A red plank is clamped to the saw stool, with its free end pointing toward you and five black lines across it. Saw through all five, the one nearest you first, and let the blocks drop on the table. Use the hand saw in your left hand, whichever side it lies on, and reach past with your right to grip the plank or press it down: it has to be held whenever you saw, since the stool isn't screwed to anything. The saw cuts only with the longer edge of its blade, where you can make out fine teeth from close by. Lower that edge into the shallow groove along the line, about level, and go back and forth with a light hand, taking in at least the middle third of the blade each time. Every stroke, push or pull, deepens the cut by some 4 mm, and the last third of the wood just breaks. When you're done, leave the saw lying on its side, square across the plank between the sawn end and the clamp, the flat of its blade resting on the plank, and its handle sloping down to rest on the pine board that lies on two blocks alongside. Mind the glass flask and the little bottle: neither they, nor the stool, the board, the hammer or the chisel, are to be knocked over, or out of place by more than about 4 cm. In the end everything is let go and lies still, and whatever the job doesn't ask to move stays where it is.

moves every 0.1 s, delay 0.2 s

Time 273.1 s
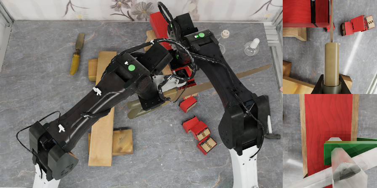C567 R533714372489594533594499534050 L514695329533594509533497406024

R500507500 L483489521502500498490
R501507500 L483503526501497500490
R500507500 L488512516498497503490
R500507500 L494513507498499503490
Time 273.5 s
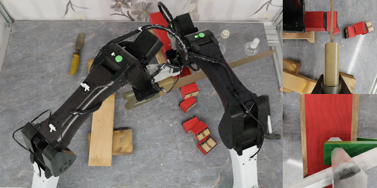C567 R533714372489594533594499534050 L511687335538592513533500406024

R500507500 L497506500
R500507500 L497500498
R500507500 L497499497
R500507500 L496499497
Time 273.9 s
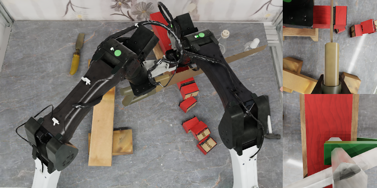C567 R533714372489594533594499534050 L509690339536592513535499406024

R501507500 L496499497
R501507500 L496499497
R500507500 L497499497
R500507500 L497499497
R500507500 L497499497
R500507500 L497499498
R500507500 L497499498
R500507500 L498498499
R500507500 L498498499
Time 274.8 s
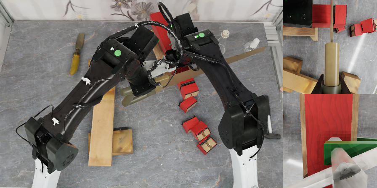C567 R533714372489594533594499534050 L509690338536593512535499406024

R500507500 L499496500
R500507500 L499496500
R501507500 L500496501
R501507500 L500497501
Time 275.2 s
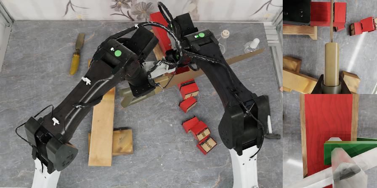C567 R533714372489594533594499534050 L508691338535593511535498406024

R500507500
R500507500
R500507500
R500507500 L507505508503500497504
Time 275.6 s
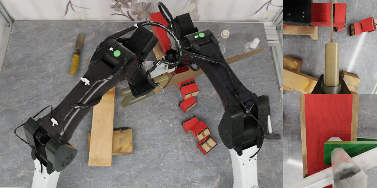C567 R533714372489594533594499534050 L508690338535593512535499406024

R500507500 L514511514506500494500
R500507500 L511519509503499497507
R501507500 L506523502499499501500
R500507500 L500518496496499505500
R500507500 L496518491493499508500
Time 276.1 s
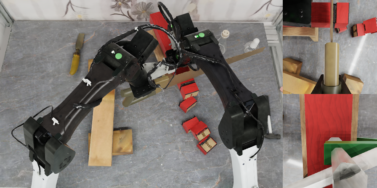C567 R533714372489594533594499534050 L509694339536592514535500406024

R500507500 L495518489491499510508
R500507500 L495518487489499512500
R501507500 L507515498493499505500
R500507500 L517512507497500499500
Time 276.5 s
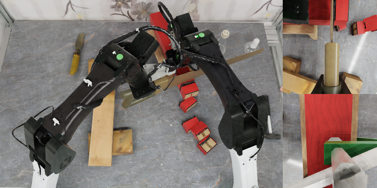C567 R533714372489594533594499534050 L508694338534593513535500406024

R500507500 L525508515504500488500
R500507500 L532502521509501478500
R501507500 L522507512506500481500
R500507500 L511505503502500486500
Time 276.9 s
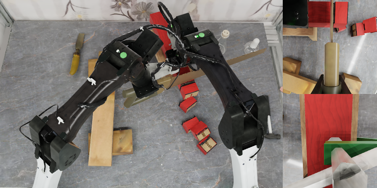C567 R533714372489594533594499534050 L511695339535593513535500406024

R500507500 L505502502500499491500
R500507500 L501501501499499495500
R501507500 L504496502499499495490
R500507500 L506494503500500494490
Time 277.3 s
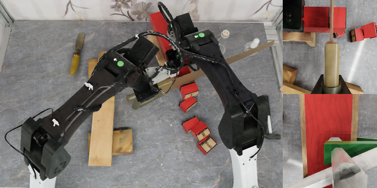C567 R533714372489594533594499534050 L512698338543589515534499406024

R500507500 L509482505503501490490
R500507500 L511470508506502485490
R500507500 L505467505506502485490
R500507500 L500469501505502487490
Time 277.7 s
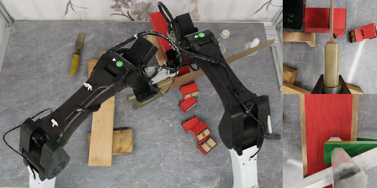C567 R533714372489594533594499534050 L513697338545588515535499406024

R500507500 L496480499502501492490
R501507500 L496492498500501496490
R501507500 L499500499498501497490
R500507500 L501504499498501498490
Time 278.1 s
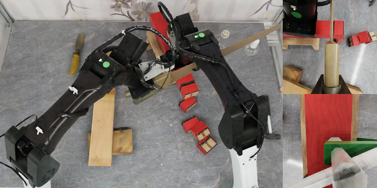C567 R533714372489594533594499534050 L511688338552583520535501406024

R500507500 L502503500498501497490
R500507500 L504501501499501497490
R500507500 L504499501499501497490
R500507500 L504498501499502496490
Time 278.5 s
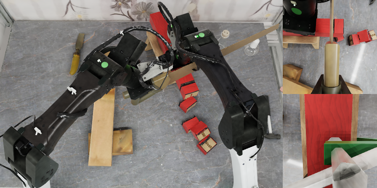C567 R533714372489594533594499534050 L509689338551584520536500407024

R500507500 L504498501499501497490
R500507500 L504499502
R500507500 L504499502
R500507500 L504500502
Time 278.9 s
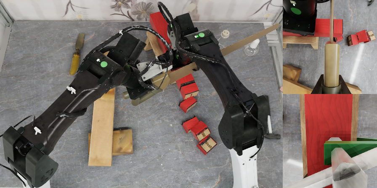C567 R533714372489594533594499534050 L509688338553583518535498406024

R500507500 L503500502
R500507500 L502500502
R501507500 L502501502
R501507500 L501501501
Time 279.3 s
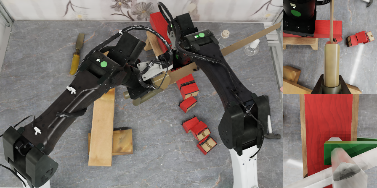C567 R533714372489594533594499534050 L510688338554582518535498406024

R500507500 L501501501
R500507500 L501501501
R500507500 L501501501
R500507500
R500507500
R500507500
R501507500 L501502501
R501507500 L500503501
R500507500 L500503501
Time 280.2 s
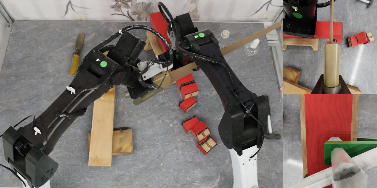C567 R533714372489594533594499534050 L510688338554582519535498406024

R500507500 L500503500
R500507500 L500502500
R500507500
R500507500
